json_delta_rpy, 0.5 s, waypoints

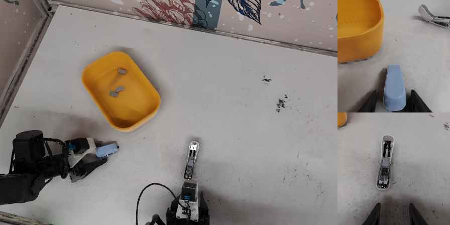R 214 -51 32, 81 -6 -58, 4 -99 15, 42. L 272 229 15, 52 -71 -48, -81 -59 0, 50. Camera 157 5 760, 35 7 -93, 21 -98 0

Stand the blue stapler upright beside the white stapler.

{"right": {"position": {"x": 10.8, "y": 18.4, "z": 36.8}, "rotation": {"roll": 8.0, "pitch": -5.8, "yaw": -1.8}, "grip": 0.45}, "left": {"position": {"x": 1.1, "y": 0.3, "z": -2.8}, "rotation": {"roll": 1.5, "pitch": 0.4, "yaw": 0.4}}}
